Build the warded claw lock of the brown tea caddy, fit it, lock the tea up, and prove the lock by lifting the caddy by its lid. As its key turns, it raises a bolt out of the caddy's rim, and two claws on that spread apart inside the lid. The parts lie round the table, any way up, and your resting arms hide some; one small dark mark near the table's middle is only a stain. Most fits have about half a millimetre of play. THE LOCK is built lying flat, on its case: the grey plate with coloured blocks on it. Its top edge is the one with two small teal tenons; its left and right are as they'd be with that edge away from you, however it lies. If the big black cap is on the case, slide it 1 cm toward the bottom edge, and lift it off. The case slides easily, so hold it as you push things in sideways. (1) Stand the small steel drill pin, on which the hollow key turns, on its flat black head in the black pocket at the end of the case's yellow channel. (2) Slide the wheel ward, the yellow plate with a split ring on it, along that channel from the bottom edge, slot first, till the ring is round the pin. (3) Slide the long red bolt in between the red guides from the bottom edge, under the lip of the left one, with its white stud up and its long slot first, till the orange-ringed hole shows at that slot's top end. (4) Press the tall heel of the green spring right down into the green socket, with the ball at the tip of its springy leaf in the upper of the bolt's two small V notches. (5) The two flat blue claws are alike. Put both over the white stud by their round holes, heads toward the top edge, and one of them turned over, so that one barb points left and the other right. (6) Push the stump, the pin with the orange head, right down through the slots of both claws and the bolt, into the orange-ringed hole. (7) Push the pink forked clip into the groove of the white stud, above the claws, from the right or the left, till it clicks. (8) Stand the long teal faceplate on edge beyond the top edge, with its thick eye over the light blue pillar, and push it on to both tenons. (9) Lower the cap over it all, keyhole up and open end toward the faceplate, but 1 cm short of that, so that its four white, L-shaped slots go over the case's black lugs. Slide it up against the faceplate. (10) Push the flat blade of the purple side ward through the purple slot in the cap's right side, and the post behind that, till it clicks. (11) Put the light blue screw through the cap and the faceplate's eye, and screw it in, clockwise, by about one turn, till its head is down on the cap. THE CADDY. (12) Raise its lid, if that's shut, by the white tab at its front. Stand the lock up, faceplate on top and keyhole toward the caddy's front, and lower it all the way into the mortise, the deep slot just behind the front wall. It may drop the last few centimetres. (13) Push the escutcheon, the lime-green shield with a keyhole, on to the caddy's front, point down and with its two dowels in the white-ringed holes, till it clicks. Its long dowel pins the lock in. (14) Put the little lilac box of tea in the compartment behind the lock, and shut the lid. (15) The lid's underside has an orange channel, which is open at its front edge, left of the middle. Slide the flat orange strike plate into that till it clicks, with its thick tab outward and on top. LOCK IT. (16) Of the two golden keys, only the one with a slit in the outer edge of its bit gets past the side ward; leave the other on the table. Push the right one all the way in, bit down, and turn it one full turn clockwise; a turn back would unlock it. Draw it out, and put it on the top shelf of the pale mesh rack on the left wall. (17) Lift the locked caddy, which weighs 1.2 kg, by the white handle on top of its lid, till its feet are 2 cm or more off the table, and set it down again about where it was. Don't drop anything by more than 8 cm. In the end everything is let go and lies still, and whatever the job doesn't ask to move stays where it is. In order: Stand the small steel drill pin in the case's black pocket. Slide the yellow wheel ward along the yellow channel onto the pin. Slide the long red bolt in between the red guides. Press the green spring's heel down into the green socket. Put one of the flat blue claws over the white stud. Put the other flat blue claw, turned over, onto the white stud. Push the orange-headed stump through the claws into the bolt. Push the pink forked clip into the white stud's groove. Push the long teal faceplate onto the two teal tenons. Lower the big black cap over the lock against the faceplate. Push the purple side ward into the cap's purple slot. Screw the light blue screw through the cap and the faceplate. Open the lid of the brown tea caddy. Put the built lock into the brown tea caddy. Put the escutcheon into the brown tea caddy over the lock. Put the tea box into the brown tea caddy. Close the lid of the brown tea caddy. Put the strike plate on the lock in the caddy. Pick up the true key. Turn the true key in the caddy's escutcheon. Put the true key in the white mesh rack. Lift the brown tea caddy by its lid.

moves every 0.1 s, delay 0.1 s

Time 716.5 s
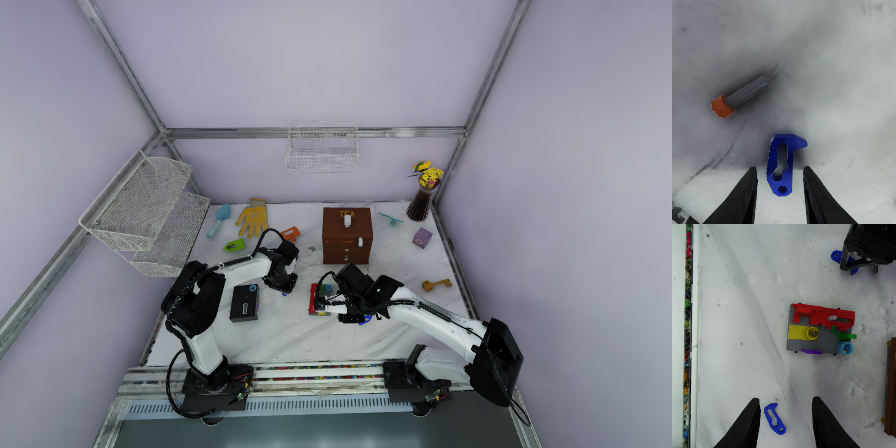C552 R505696318460591514493481598039 L456725349503600508596499471030

L498504498500500500488
L498503498499500500488
L499501499500500500489
L499501499500500500489
L499501499500500500494
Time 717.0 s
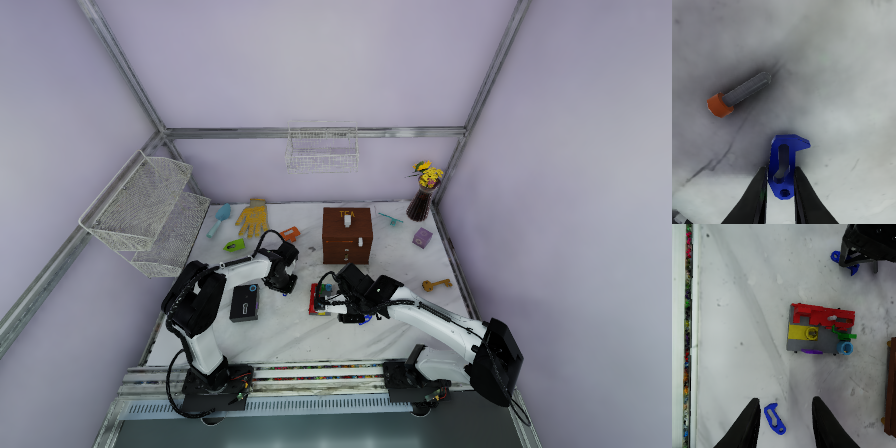C552 R505696318460591514493481598039 L455726349503600508596500471019

L499501500500500500494
L499501500500500500494
L500501499500500500504
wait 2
L499497499
L499493499
L500477499
L501460499500498500500
L525450496500491499500
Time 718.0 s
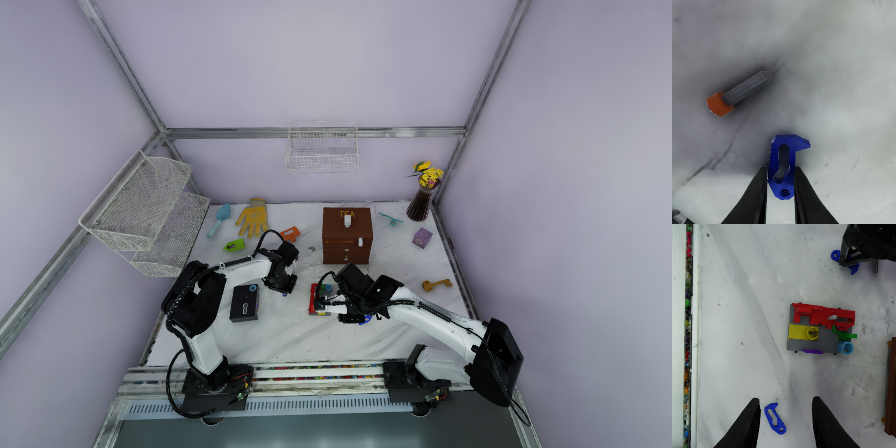C552 R505696318460591514493482598039 L455725348502600507596500471020

L550444496501484498500
L569450490501477498500
L571460485498471499500
L546490485495473502500
L523510488495476504500
